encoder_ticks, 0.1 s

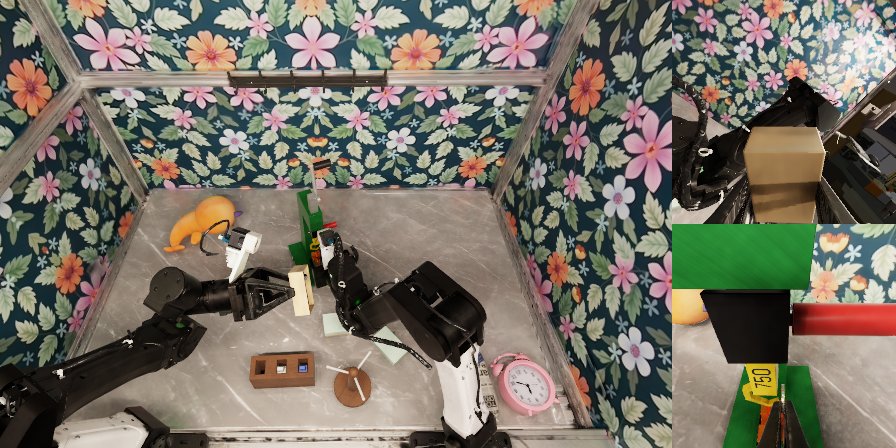R joints 39 116 49 53 17 4, 432 -24 106, 90 35 -24, 37 -93 1, 1. L joints -31 71 31 59 57 -58, 200 20 320, 2 -99 16, -75 10 66, 46. Camera -125 -60 885, 64 0 -77, -1 -100 -1
2487,3371,2603,2649,2237,2088,1,1699,2860,2395,2718,2702,1391,46

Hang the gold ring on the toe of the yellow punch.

2487,3371,2606,2634,2238,2091,0,1699,2860,2395,2718,2702,1391,43
